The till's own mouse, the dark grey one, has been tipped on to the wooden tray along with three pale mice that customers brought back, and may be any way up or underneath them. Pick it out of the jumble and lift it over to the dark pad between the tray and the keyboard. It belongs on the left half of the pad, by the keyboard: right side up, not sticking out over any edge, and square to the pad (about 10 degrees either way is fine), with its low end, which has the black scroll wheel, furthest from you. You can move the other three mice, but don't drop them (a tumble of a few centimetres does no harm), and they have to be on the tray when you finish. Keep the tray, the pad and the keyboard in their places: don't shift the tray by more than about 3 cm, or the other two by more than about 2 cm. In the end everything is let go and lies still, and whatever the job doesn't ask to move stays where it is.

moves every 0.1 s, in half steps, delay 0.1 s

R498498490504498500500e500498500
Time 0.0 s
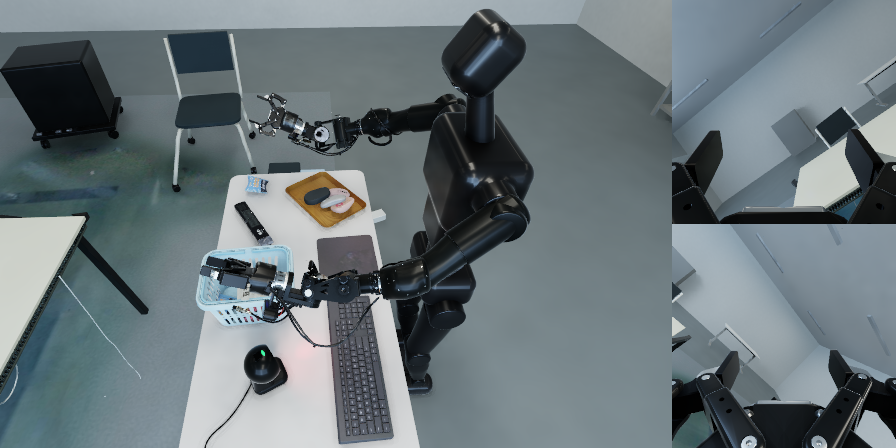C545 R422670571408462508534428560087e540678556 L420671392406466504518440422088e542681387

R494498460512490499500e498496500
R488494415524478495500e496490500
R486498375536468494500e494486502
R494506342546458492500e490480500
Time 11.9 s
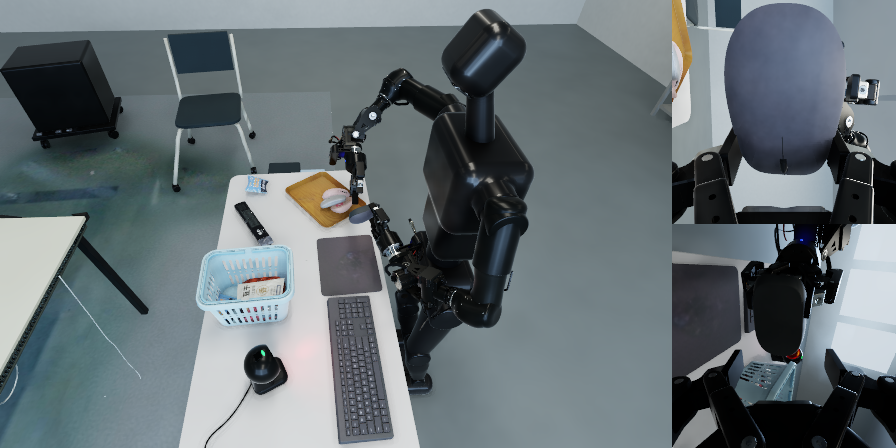C545 R517713494497538408512408462081e558652580 L527718489463483591498598517061e590711385

R501476556500522506500 Le490496492
R501486528500510502500
R502494508
R504498496
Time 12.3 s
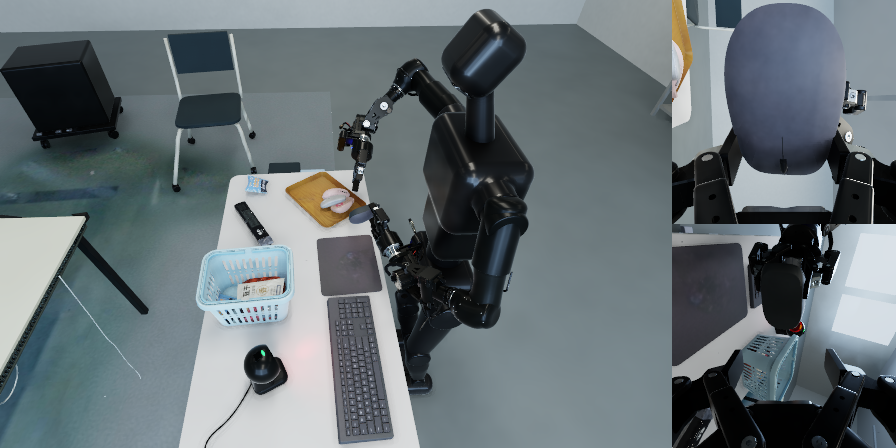C545 R516709504483538409510409460081e569647585 L527718489463483591498598517061e589711385

R504500496
hold
R502498498
hold
hold
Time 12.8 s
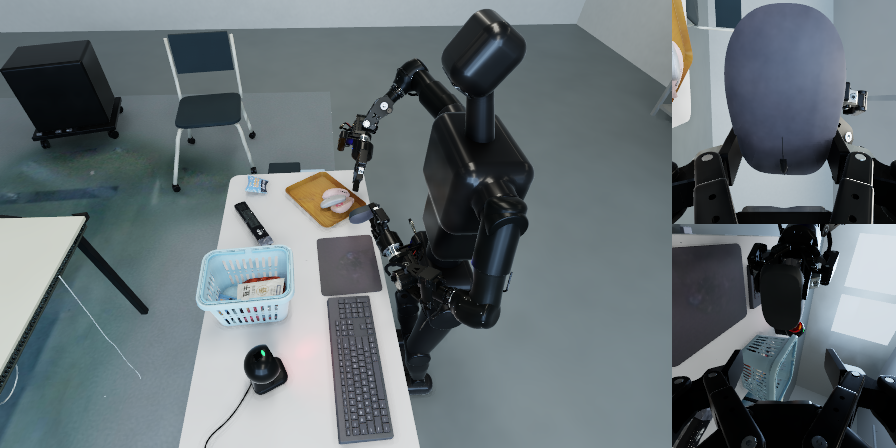C545 R517709504483537409510409461081e569647585 L527718489463483591498598517061e589711385

hold
L511504515493508512490
L523506529487514521490
L534510544480522535490
L543510554476528545490
L546512550476528549490
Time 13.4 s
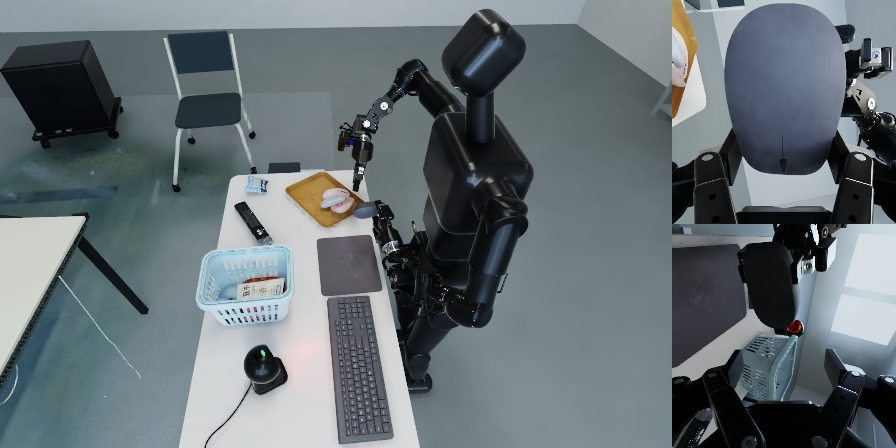C545 R517709504483537409510408461081e569647585 L534721495478489597481598507061e583710385

L546512544478528549490
L544516536480528549490
L541518532482528551490
L539524524482528551490e436474505
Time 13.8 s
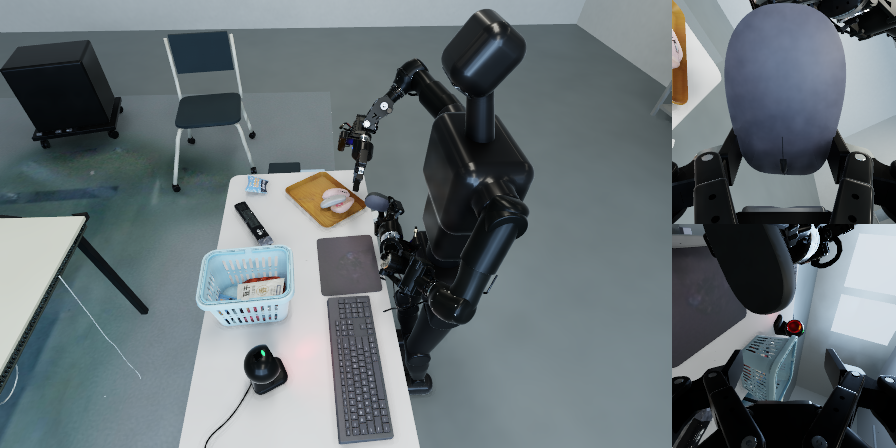C545 R517709504483537409510408461081e569647585 L543724503498500600451587499061e574708387

L537526518482528551490e434468505
L530532507481530553490
L526532503483530553490
L520534497484532551490
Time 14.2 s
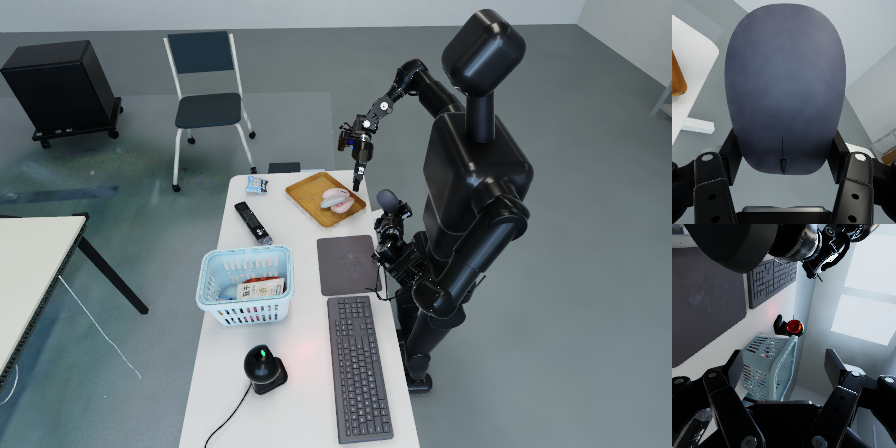C545 R517709504483537409510408461081e569647585 L551731506516516597423564502061e562703388

L516534493486532549490
L507536486486532551490
L505540480486534551490e441448513
L497538476486534549490e441440515
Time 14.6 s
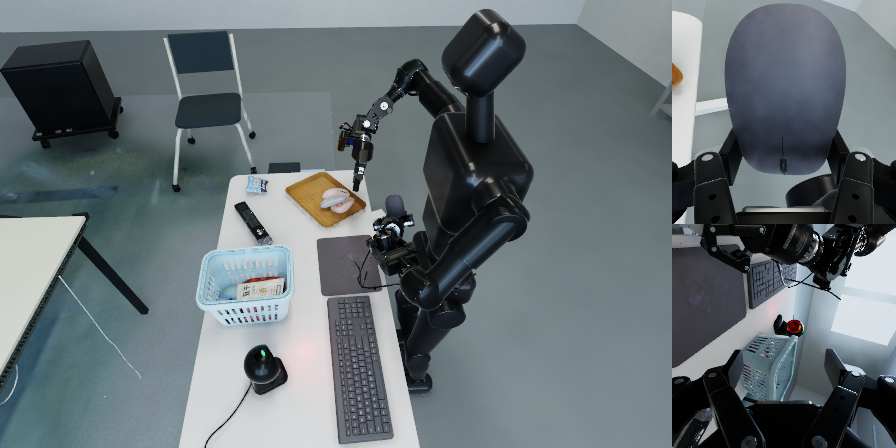C545 R517709504483537409510408461081e569647585 L556741503530538588406529519061e552695390

L485540469486534551490
L476536465486536549490
L476536459484536547490
L464534454484536547490e457434522
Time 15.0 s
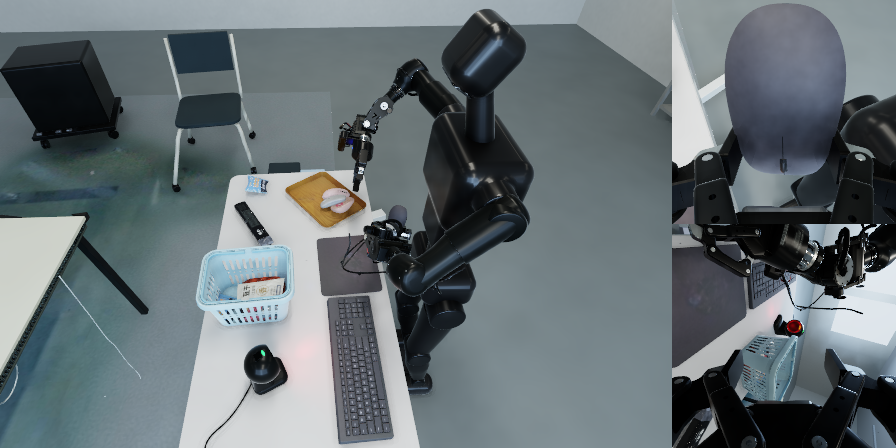C545 R517709504483537409510408461081e569647585 L554749497534556576408502539061e543686393

L460532450484538545490e459428526
L443528445480540547490
L439524443480540545490
L431520439480538545490
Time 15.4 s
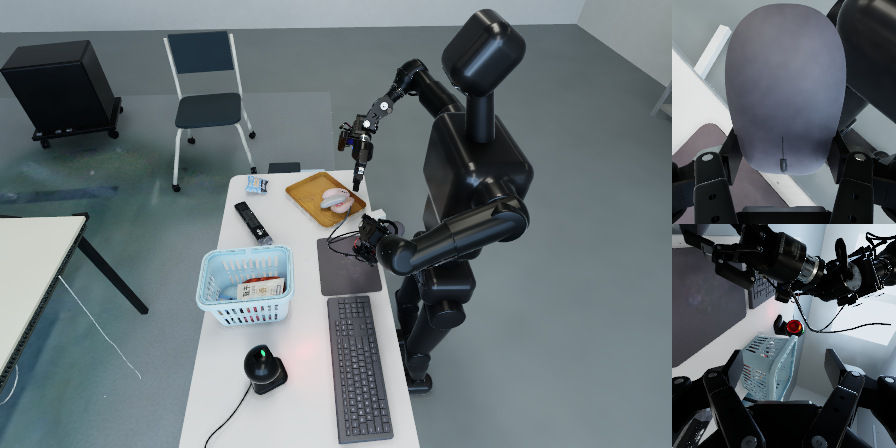C545 R517709504483537409510408461081e569647585 L546756486530576558426481564061e536673397

L425516434478538543490
L417508432476538541490e482424535
L411502430476538541490e486422539
L403492431474538541490
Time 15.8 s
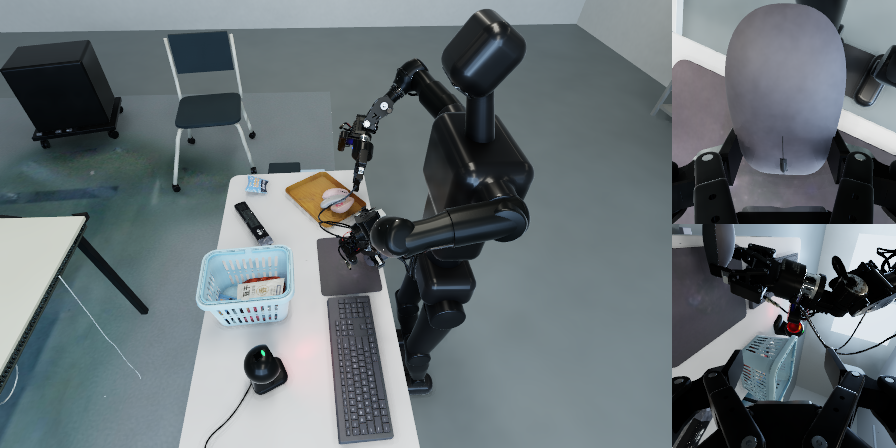C545 R517709504483537409510408461081e569647585 L530761469517593534458475587061e532660402

L403488433474536537490
L413494440477530529490
L423502444481524525490
L455520468489514514490e499496524
